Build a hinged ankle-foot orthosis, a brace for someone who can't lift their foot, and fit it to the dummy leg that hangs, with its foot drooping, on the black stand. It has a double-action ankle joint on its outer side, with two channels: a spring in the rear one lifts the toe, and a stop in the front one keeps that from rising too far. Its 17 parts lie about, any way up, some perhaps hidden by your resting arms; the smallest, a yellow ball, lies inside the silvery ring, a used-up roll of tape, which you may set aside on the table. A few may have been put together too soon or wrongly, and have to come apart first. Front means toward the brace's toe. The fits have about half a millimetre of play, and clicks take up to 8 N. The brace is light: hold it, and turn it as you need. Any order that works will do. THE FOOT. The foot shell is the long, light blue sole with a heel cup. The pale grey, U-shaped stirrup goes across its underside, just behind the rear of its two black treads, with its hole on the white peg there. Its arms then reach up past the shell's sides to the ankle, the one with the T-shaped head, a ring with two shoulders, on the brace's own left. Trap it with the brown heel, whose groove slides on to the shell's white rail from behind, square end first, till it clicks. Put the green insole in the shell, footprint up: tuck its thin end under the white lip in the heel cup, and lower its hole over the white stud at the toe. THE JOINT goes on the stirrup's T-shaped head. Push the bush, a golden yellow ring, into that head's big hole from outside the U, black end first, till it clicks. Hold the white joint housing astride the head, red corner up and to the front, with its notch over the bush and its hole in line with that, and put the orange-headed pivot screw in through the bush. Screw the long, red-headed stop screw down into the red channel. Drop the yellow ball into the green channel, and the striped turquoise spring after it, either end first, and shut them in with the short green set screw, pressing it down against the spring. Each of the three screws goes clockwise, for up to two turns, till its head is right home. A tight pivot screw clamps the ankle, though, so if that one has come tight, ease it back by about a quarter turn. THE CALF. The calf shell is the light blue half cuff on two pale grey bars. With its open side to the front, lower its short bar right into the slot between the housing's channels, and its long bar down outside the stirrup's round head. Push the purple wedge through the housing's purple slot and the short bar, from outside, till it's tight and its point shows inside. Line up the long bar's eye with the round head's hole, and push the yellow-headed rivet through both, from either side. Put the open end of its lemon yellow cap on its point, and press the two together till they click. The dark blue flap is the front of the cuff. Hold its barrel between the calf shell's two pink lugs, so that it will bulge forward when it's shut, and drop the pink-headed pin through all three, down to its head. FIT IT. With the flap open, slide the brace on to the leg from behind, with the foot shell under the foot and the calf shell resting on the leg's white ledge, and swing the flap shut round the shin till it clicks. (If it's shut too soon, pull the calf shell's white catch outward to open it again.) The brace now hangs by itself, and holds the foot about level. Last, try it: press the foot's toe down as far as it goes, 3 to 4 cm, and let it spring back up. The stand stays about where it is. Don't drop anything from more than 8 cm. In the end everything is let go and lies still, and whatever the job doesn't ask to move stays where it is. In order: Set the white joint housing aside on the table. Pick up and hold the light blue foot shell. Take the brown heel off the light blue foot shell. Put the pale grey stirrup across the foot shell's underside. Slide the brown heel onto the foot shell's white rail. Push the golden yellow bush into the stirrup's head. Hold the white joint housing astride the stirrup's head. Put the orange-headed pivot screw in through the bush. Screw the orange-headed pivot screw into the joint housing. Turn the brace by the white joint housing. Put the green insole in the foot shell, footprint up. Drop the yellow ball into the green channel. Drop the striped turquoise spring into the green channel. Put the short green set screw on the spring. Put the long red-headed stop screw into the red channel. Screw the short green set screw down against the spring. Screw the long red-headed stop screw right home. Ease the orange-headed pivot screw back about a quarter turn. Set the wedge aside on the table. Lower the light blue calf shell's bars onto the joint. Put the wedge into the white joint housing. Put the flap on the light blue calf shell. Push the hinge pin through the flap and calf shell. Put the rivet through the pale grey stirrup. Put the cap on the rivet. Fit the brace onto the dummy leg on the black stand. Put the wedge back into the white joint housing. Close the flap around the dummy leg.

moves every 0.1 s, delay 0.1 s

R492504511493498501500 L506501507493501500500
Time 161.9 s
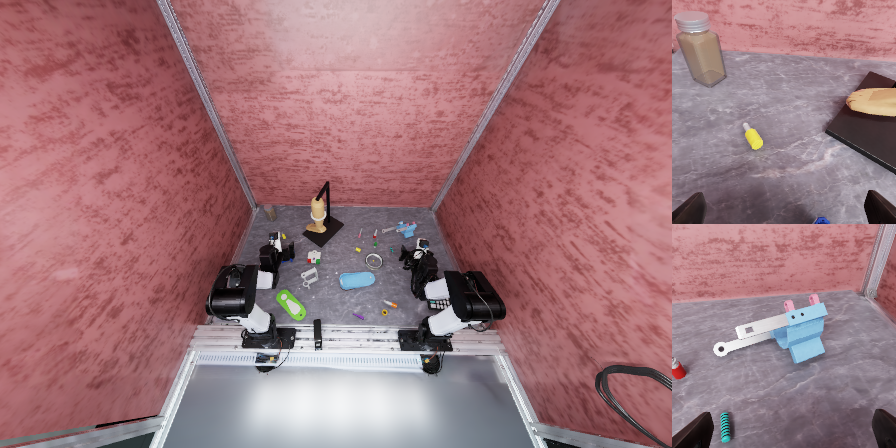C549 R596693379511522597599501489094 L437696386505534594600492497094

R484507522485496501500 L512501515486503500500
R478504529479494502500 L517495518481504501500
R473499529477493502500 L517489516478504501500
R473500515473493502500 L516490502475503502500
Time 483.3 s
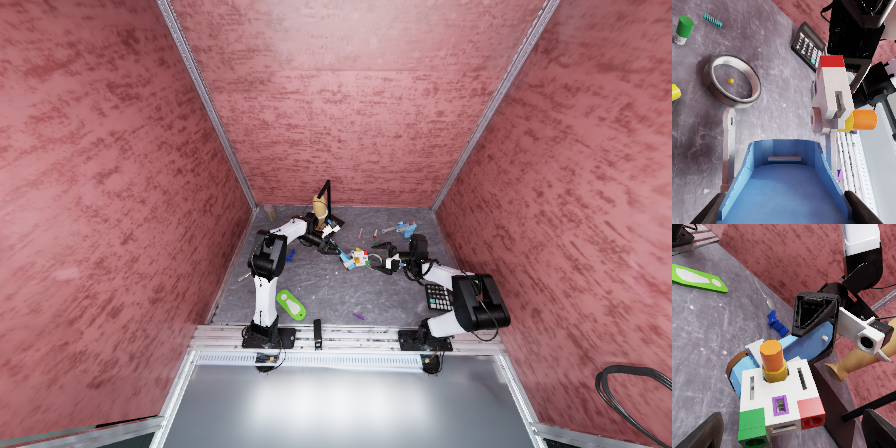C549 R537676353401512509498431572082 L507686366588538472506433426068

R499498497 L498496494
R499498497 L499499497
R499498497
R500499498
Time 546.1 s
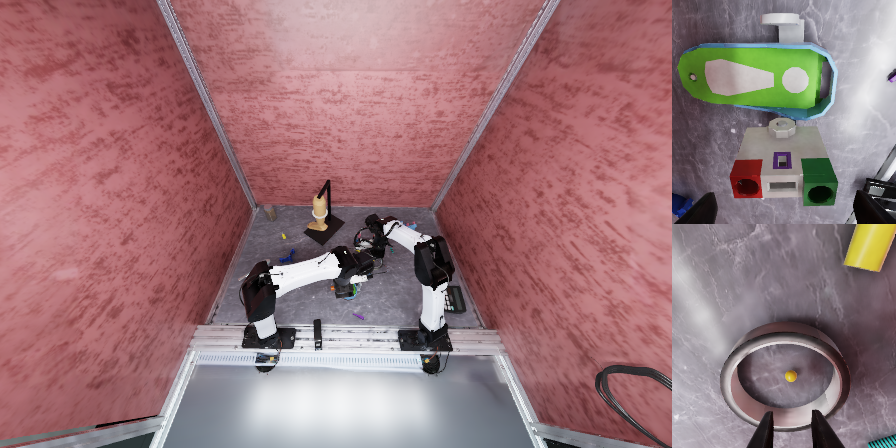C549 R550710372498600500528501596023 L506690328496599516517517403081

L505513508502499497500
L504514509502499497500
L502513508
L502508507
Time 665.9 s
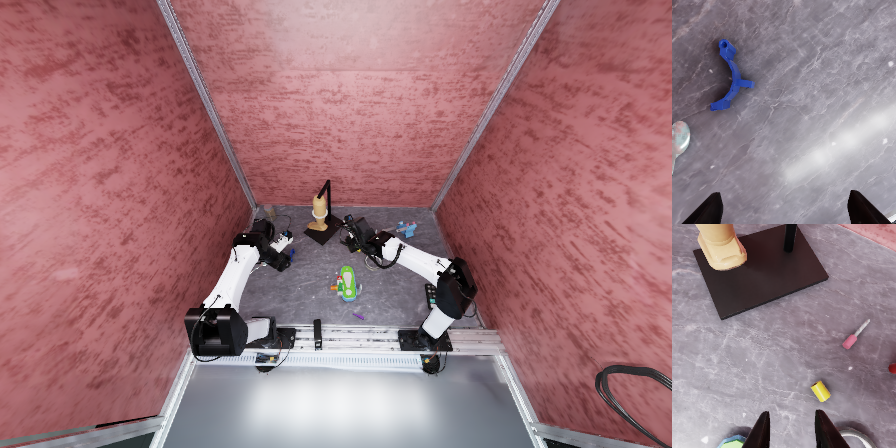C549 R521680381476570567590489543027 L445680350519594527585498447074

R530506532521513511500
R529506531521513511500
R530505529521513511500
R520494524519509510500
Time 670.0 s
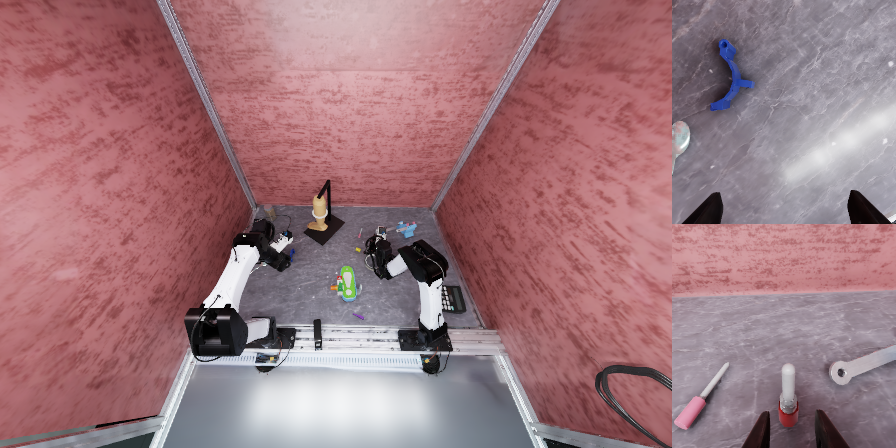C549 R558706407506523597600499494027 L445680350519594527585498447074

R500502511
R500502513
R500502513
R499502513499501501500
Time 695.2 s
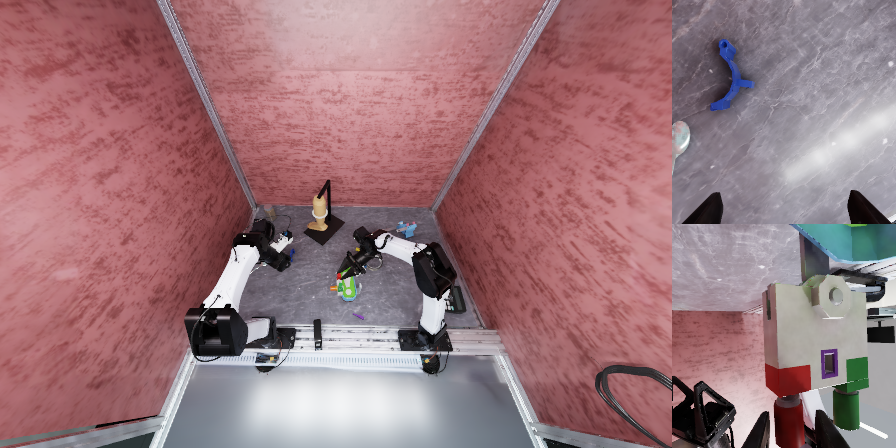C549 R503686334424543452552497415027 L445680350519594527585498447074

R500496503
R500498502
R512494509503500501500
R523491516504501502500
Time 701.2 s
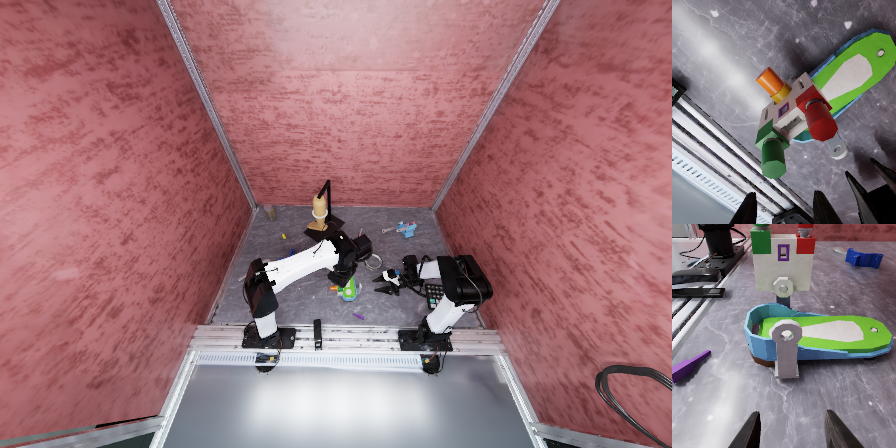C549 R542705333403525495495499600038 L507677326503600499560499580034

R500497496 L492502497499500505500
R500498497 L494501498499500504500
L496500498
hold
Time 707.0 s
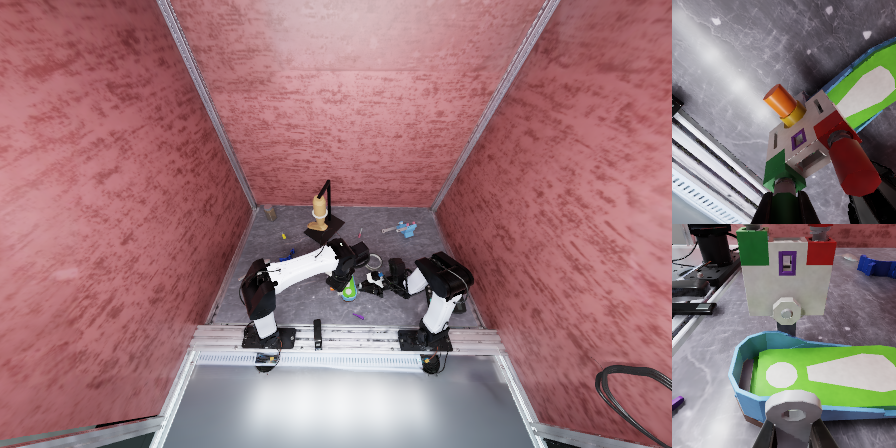C549 R525709332403523493493500600018 L505686325501600500560500580015

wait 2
L499503500
L499505500
L500504500
L500502499
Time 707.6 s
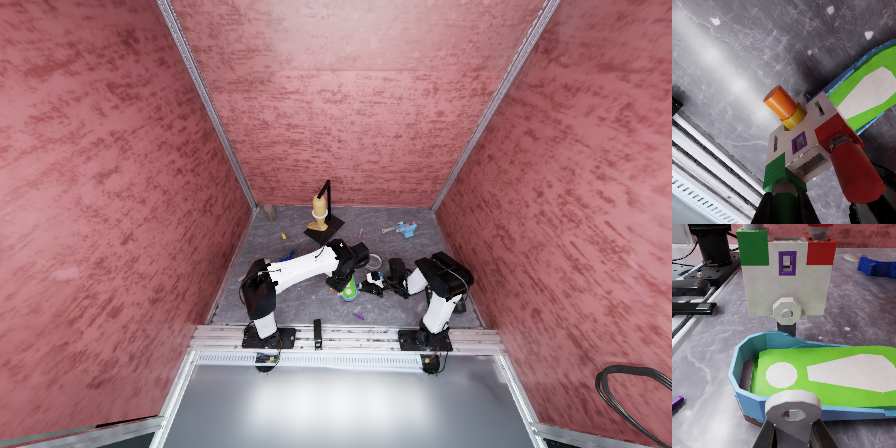C549 R525709332403523493493499600018 L505687325501600499560500580015

hold
hold
L499501500500517501490
L499501500500534501490
L499501500501549501490
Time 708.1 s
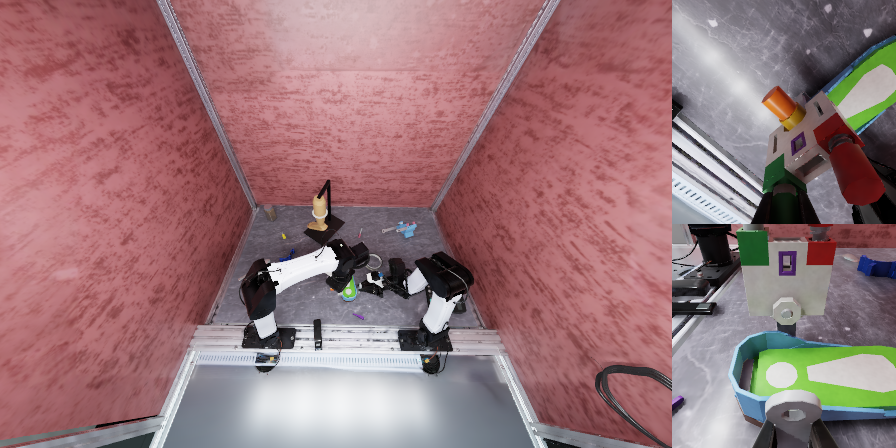C549 R525709332403523493493499600018 L505687325501600500568500573015

L499501500501557501490
L499501500501560501490
L499501500501562501490
L499501500501563501490
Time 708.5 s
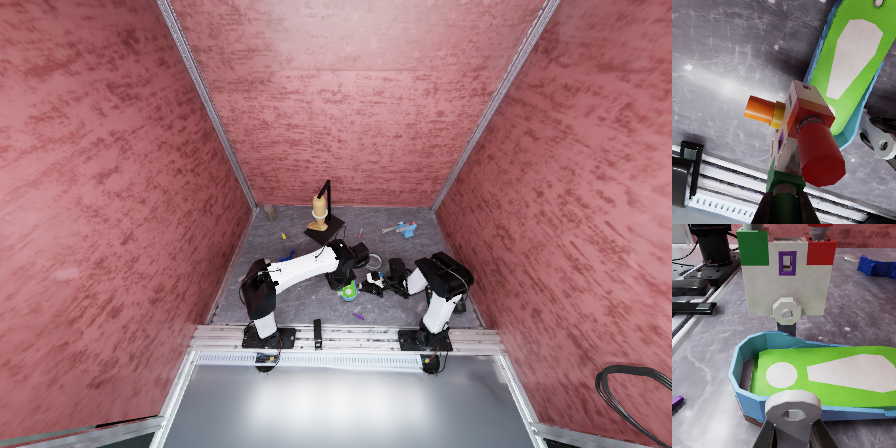C549 R525708332403523493492499600018 L506687325501600500596499528015

L499501500501564501490
L498500500501564501490
L498500500501565501490
L498500501502565501490
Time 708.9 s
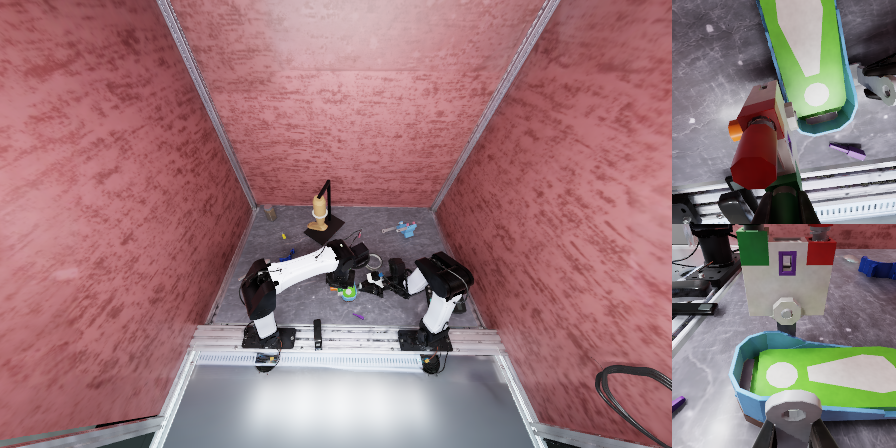C549 R525708332403522492492499600018 L506687325502600499595498469015

L498500501502565501490
L498500501502564501490
L498500501502564501490
L498500501502564501490
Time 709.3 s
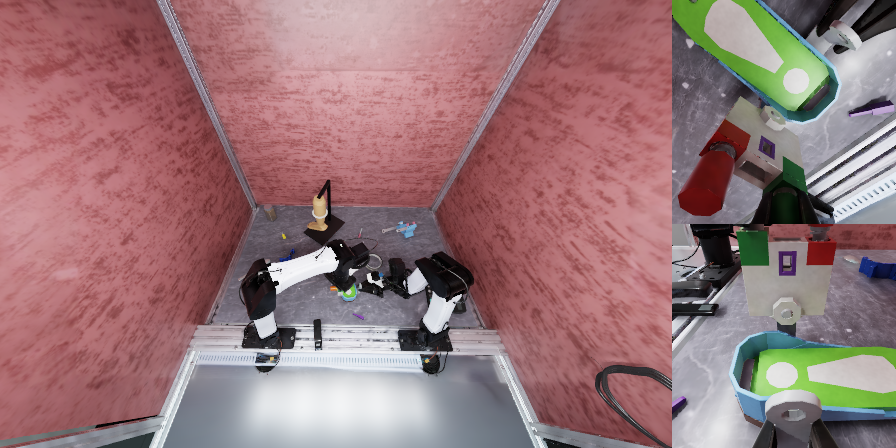C549 R525708332403522492492499600018 L507687325503600499560497420015

L498499501502564501490
L498499501502564501490
L498499501502564501490
L498499501502565501490
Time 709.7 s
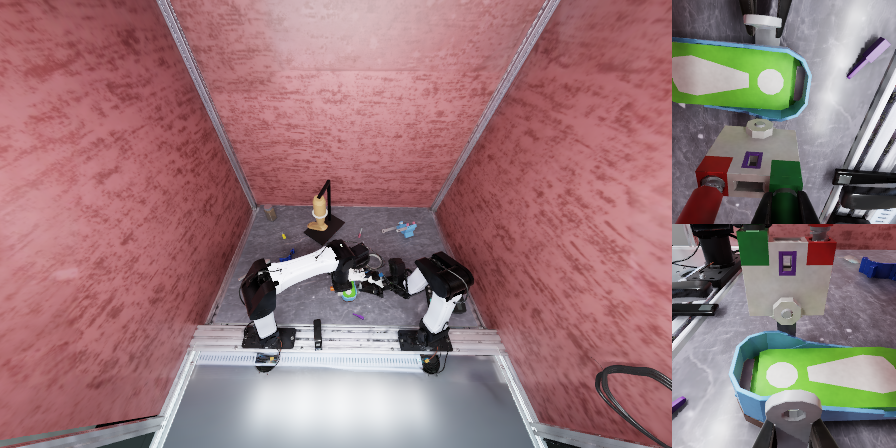C549 R525708332403522492492499600018 L507687325503600498504498400015

L497499502502565501490
L497499502502565501490
L497499502502564501490
L498499501503564501490
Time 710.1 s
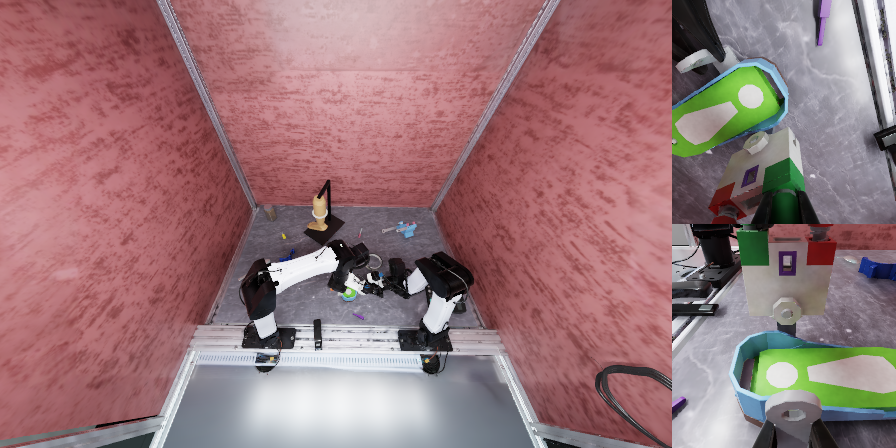C549 R525708332403522492492499600018 L507687324502600497446499416015

L498499501503564501490
L498499502503565501490
L497499503503565501490
L497499503502547502490
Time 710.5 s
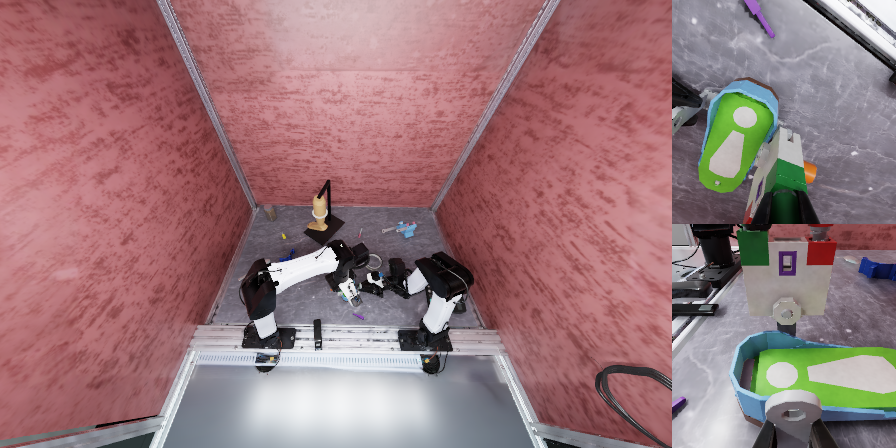C549 R525708332403522492492499600018 L506687324502600497408501461015

L497498502502530502490
L498498502502516502490
L498498502502509502490
L497498502501505502490
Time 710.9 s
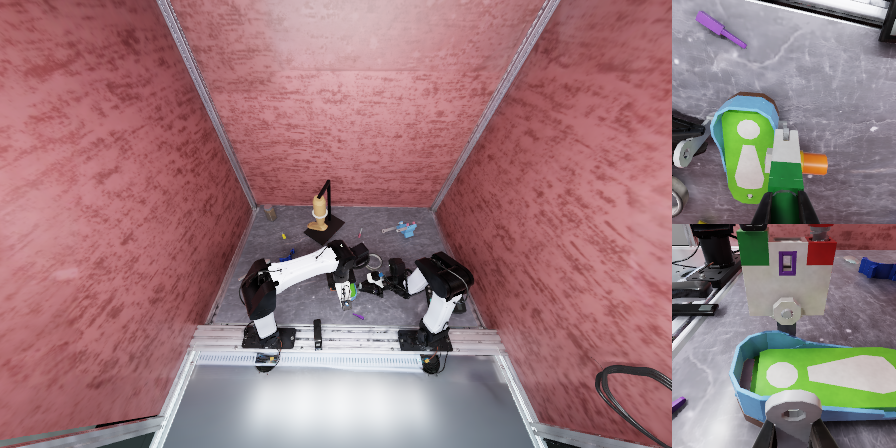C549 R525708332403522492492499600018 L506687324502600497401501483015

L497498502501503502490
L498498502
L498498502
L498498502
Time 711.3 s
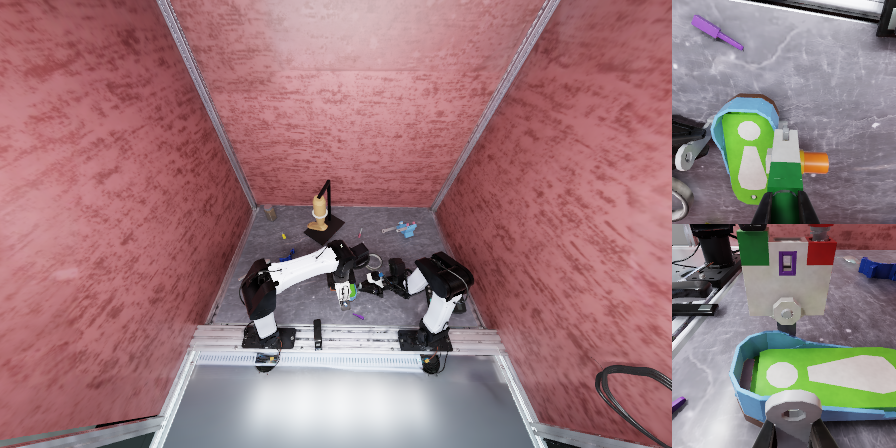C549 R525708332403522493492499600018 L506688324501600497401501486015

L499497501
L499497500501499500520
L499497500501499500520
L500498500500499499517
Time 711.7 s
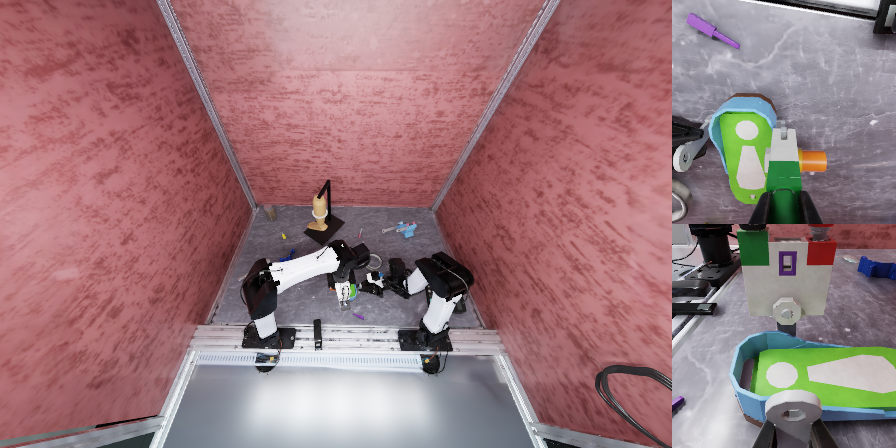C549 R525708332403523493492499600018 L505687325498600499401498487033

L503499499
L505500499499499497500
L505500499499499497500
L505500499499500497500
L505500499499500497500
L504500500
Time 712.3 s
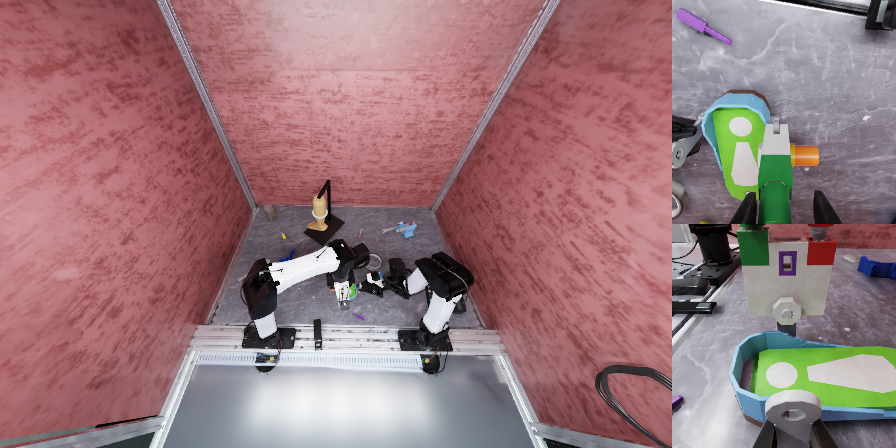C549 R525708332403523493492498600018 L505687324498600499401498487034

L503500500500482498500
L502500500500465499500
L500501500499444500500
L500502500499430500500
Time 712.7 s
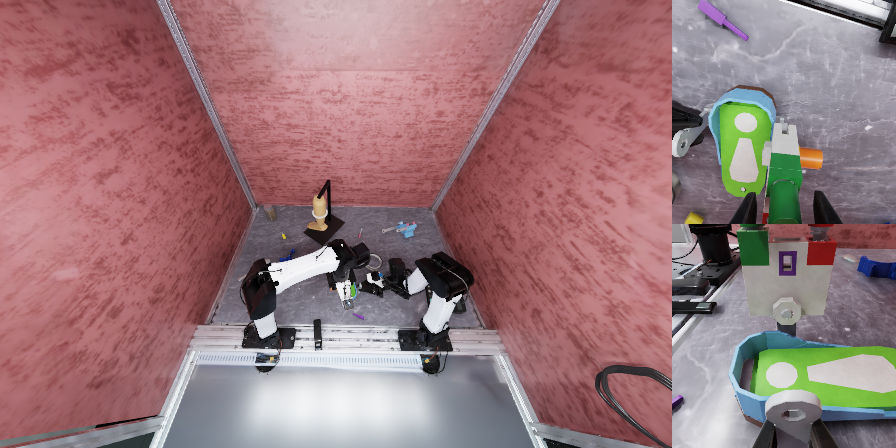C549 R525708332403523493492498600018 L506686325500600499407500463034

L499502499498421500500
L499502500498417500500
L499502500498415501500
L498502500498413501500
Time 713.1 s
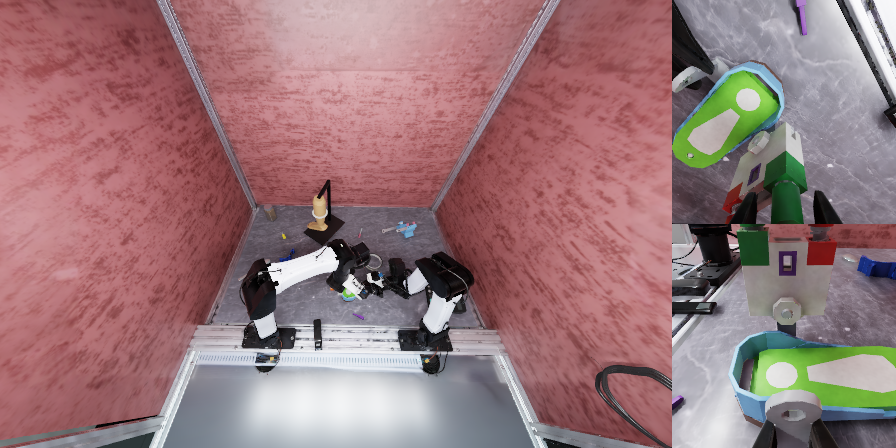C549 R525708332403523493493499600018 L507686325502600499457500410034

L498503500498413501500
L498503500498412501500
L498503501498412502500
L498503501499412502500
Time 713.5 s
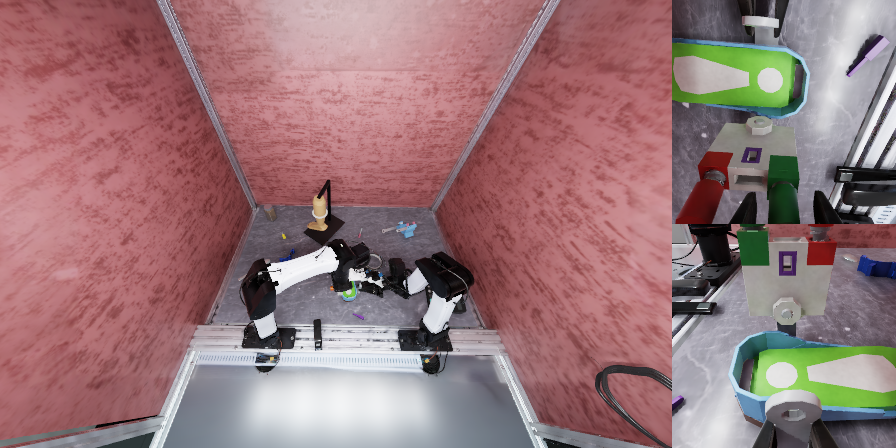C549 R525708332403523493493499600018 L507686325502600499538498407034

L498503501499412502500
L497503502499412502500
L497503502499412502500
L497503502499413502500
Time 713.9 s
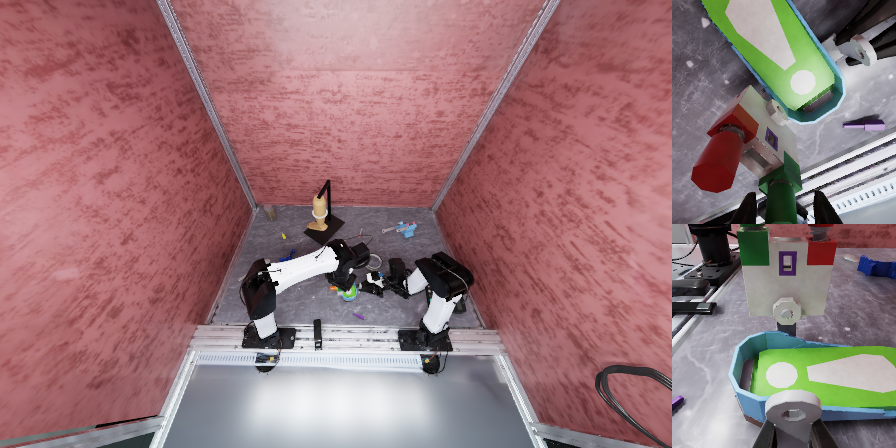C549 R525708332403523493493499600018 L507686325502600499594498465034

L497503502499413502500
L497503502499412502500
L496503502499418503500
L496503502499425503500
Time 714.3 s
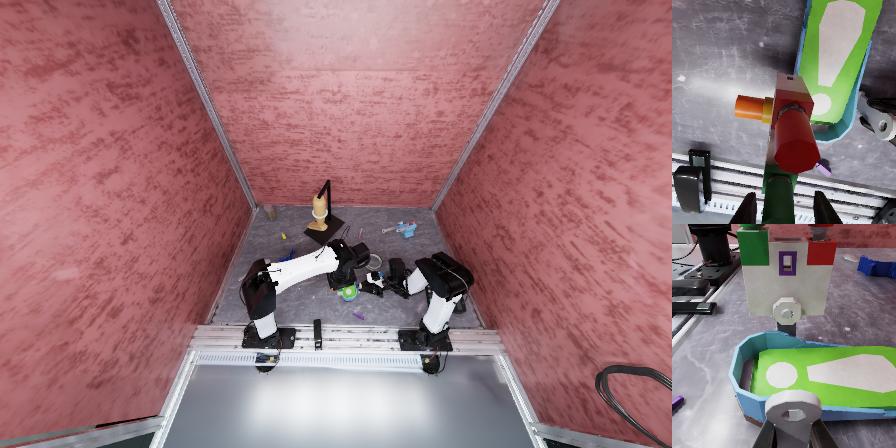C549 R525708332403523493493499600018 L507686325502600499589498545034

L496503501499448503466
L496503501500468503465
L496503502501483502485
L496503502501491502485
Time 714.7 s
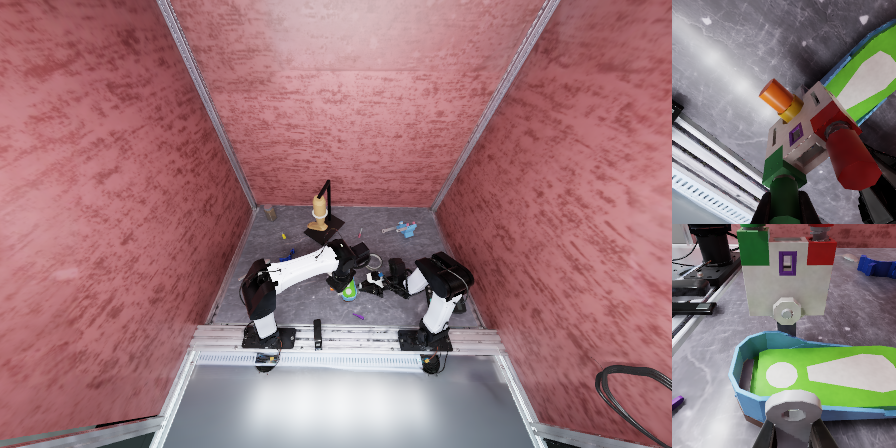C549 R525708332403523493493499600018 L506686325502600499564500577016

L496503502501495502485
L496503502501497502490
L496503502501498502490
L496503501
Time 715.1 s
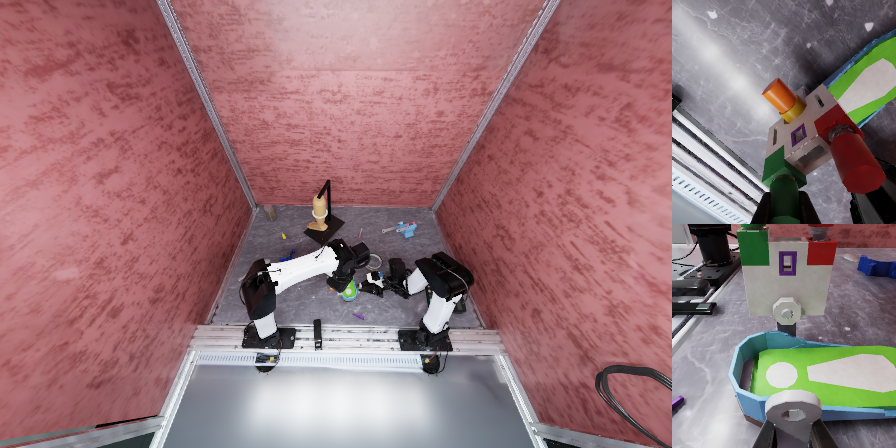C549 R525708332403523493493499600018 L506686325502600499560500580016

L496503501
L496504501
L496506501500501503490
L496506501500501503490
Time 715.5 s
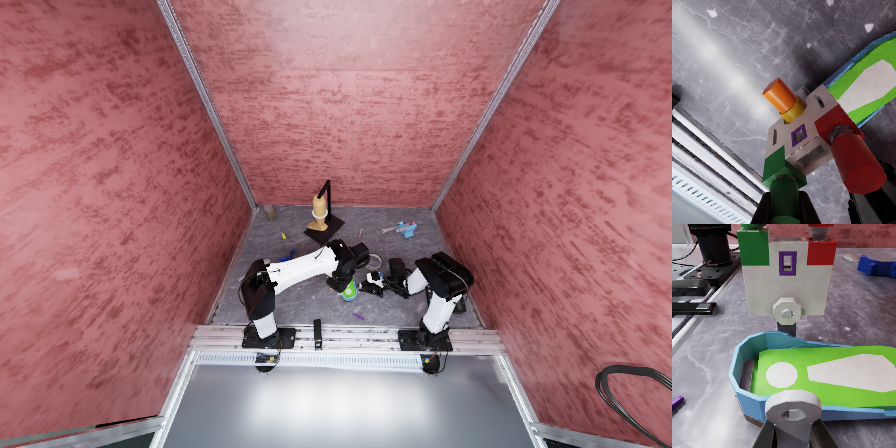C549 R525709332403523493493499600018 L506686325503600499560499580016

L496505501500501503490
L496505501500501503490
L496505501500501503490
L496505501500501503490
L496505501500500503490
L497505501500500503490
L497505501500500503490
L496505501501518503490
L497505501501535503490
L497505501501550503490
L497505501502557503490
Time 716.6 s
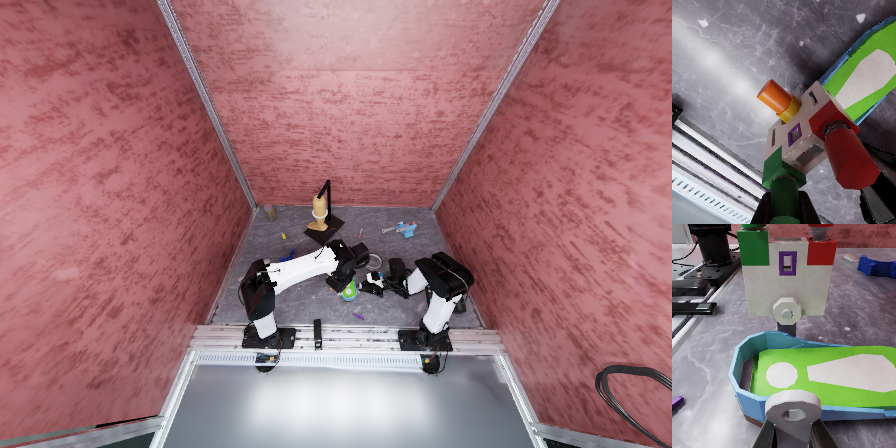C549 R525708332403523493493499600018 L506686325503600499576499565016

L497505501502561502490
L497505502502563502490
L498505502502564502490
L498504502502565502490
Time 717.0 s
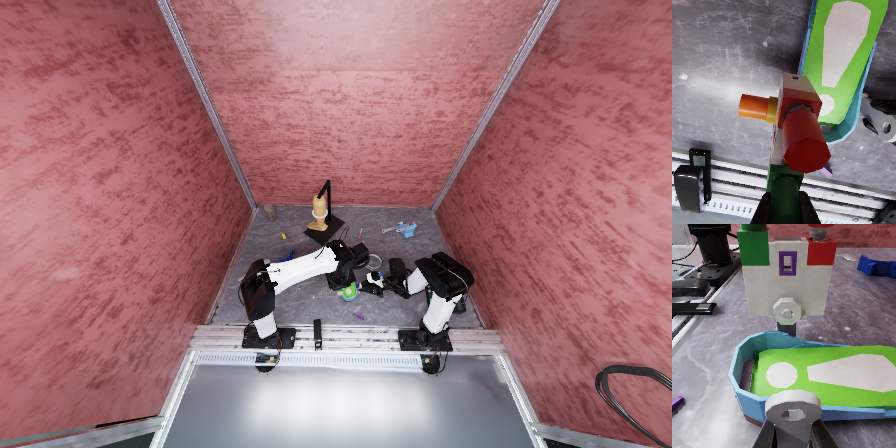C549 R525708332403523493493499600018 L506687324502600499599498513016

L499504502502565501490
L500504503502565501490
L500504503502565501490
L501504502502565501490
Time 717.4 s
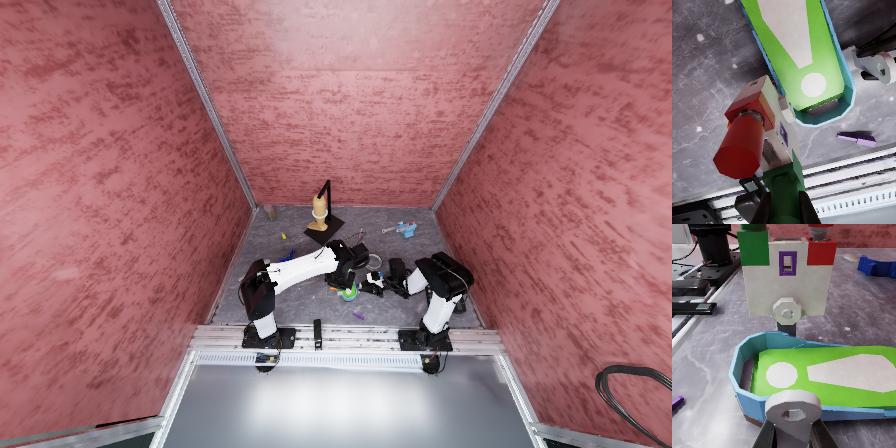C549 R525708332403523493493499600018 L506687324501600499589498454016

L501504502502565500490
L502504502501565500490
L502504502501565500490
L503503502501565500490
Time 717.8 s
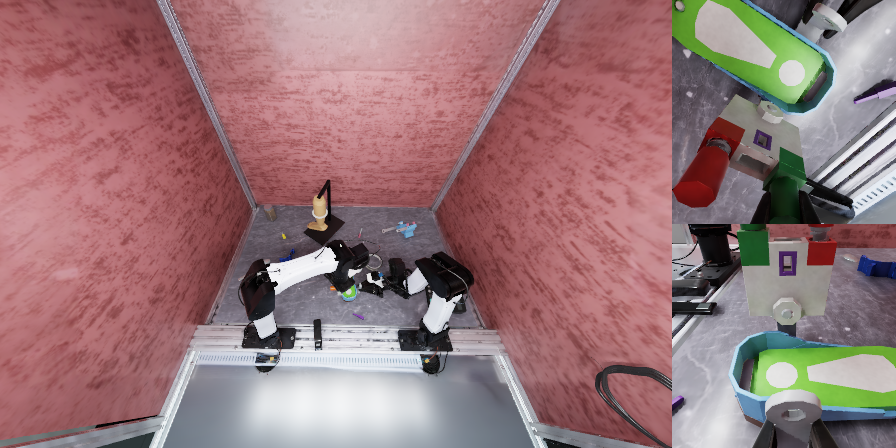C549 R525708332403522493492499600018 L505687325501600500548499412016

L500500500500500500490
L500500500500500500490
L500500500500495500490
hold
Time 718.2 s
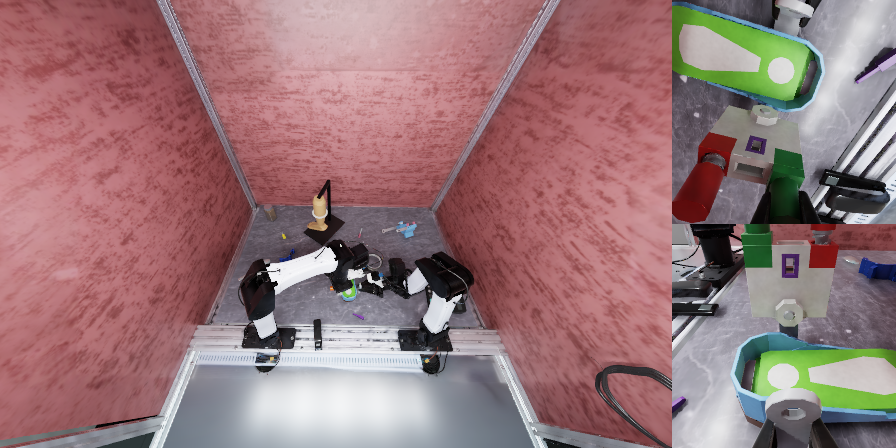C549 R525708332403522492492499600018 L505687325500600499537499407016

hold
L500500500500501500514
L501500500500501500513
L501500500500501500511
L503498500
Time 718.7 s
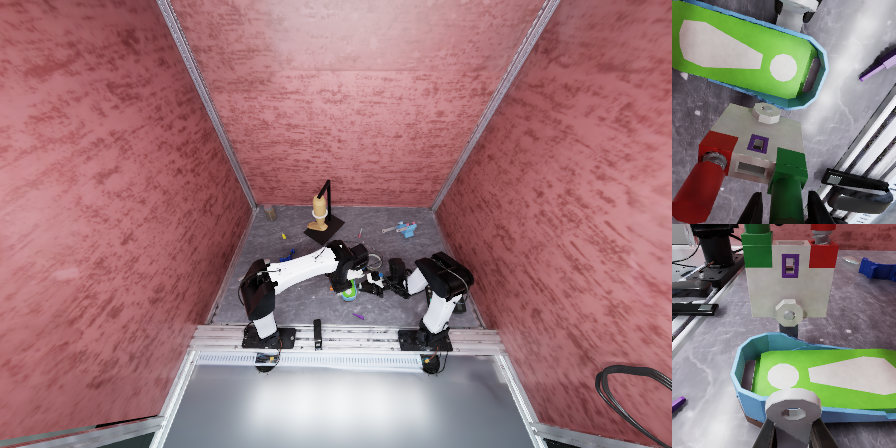C549 R525708332403522492492499600018 L504687325499600500537501407027

L504498499
L504498499
L503498499
L503498499
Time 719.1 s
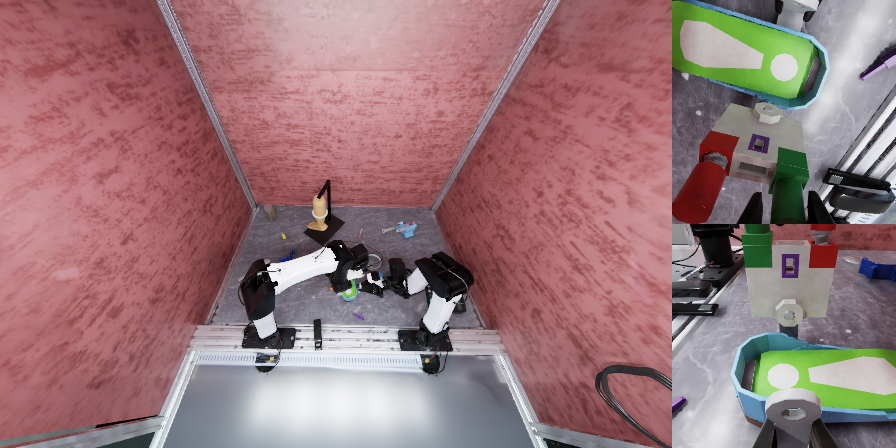C549 R525708332403522492492499600018 L504687325499600500536501407027

L503485501500498499500
L502472502500496499500
L502471503500489499506
L498479502498481500506
L494490501497475502500
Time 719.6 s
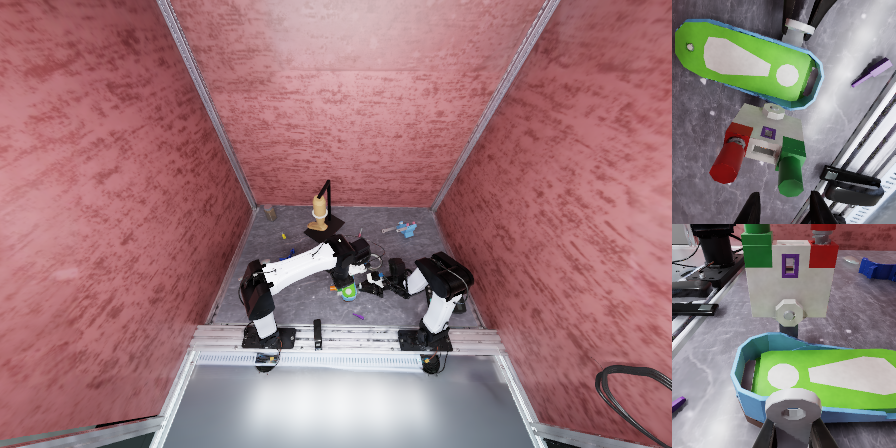C549 R525708332403522492492499600018 L506678327503600503541501409033

L495494501497471503500
L499494502497470502500
L500494503498470501500
L499494503498469501500
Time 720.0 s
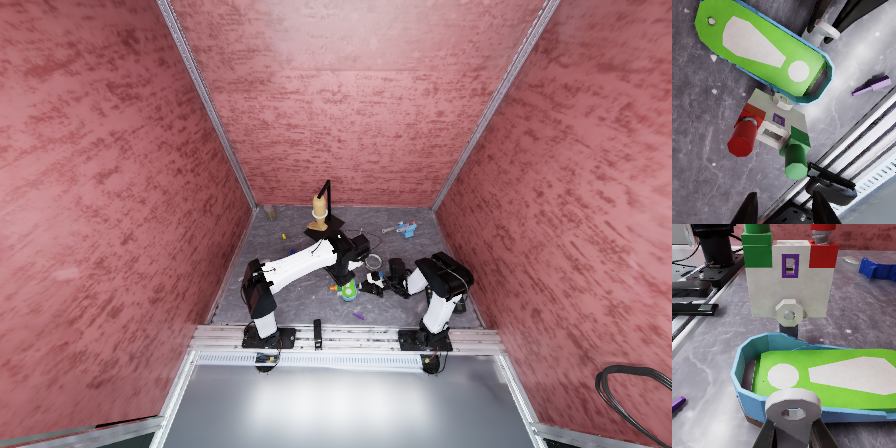C549 R525708332403522492492499600018 L505676328501600502563501422033

L499494503498469501500
L499493503498469500500
L499494503498469500500
L499494502498469500500
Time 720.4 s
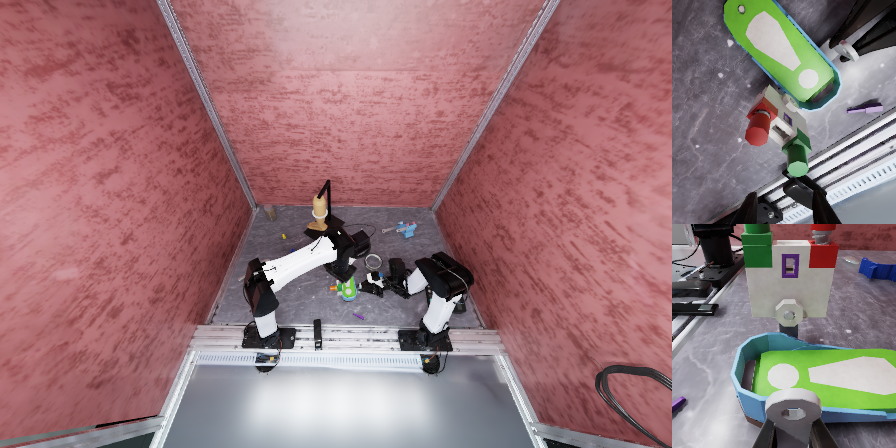C549 R525708332403522492492499600018 L505674329501600502581500442033

L499494502498469501500
L500494503498469501500
L499494503497468501500
L498495503497468501500
